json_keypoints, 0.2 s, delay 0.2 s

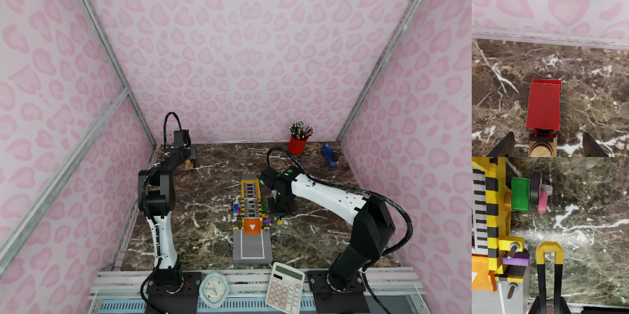R 214 -106 119, -7 -1 -100, 9 -100 0, 17. L 577 320 106, 68 7 -73, 10 -100 -1, 61. Camera -122 59 876, 65 1 -76, -1 -100 -2
{"right": {"points": [222.0, -104.9, 238.3, 212.3, -87.2, 118.5, 215.8, -124.4, 118.5]}, "left": {"points": [495.9, 311.2, 193.8, 581.4, 279.5, 105.9, 573.4, 360.1, 106.4]}}

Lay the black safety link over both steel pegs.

{"right": {"points": [209.1, -71.5, 235.0, 199.4, -59.7, 115.4, 198.3, -82.8, 115.5]}, "left": {"points": [503.2, 315.4, 187.0, 591.2, 281.9, 102.1, 584.6, 363.2, 102.4]}}
